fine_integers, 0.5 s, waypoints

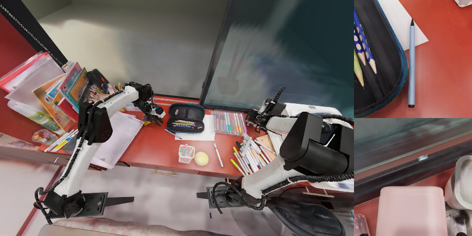R 394 -579 64, 62 -38 -68, -52 -85 1, 68. L 366 -3 55, -45 -63 -64, -83 56 3, 20. Camera 17 -62 637, 55 -6 -83, -5 -100 4
39387,-57904,6377,25960,-7226,11264,6818,36562,-290,5489,10977,-20316,4797,2019

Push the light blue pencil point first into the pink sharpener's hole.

39390,-57907,6382,25944,-7221,11289,3938,35607,-1752,5206,10865,-20458,4871,1968
